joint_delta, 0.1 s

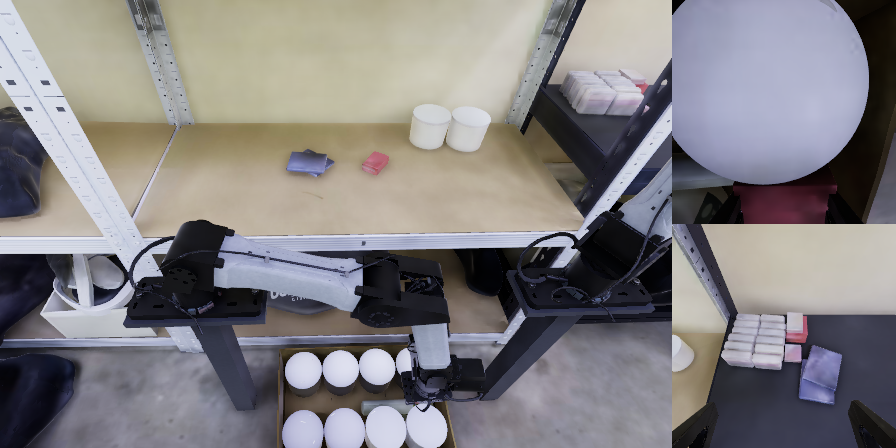R joints -64 90 95 -61 -49 -49, 274 -580 792, 84 0 -55, 1 -100 1, 95. L joints -96 193 120 -10 -8 -98, -21 -122 82, 13 -13 -98, 2 -99 13, 54. Camera -316 121 974, 70 -5 -72, -4 -100 2

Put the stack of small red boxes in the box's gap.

L500500500504500500518
